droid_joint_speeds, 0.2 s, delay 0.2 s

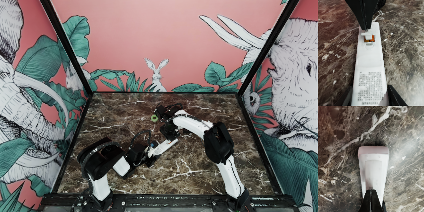R joints 42 128 107 -67 0 93, 324 -8 59, 1 2 -100, -78 -63 -2, 0. L joints -38 102 15 55 9 9, 258 65 15, 54 -65 -53, -77 -64 -2, 48. Camera -121 44 903, 63 1 -77, 1 -100 0

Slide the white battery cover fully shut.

[0.00, 0.01, -0.18, 0.19, 0.00, 0.00, 1.00, 0.00, 0.00, 0.00, 0.00, 0.00, 0.00, 0.95]
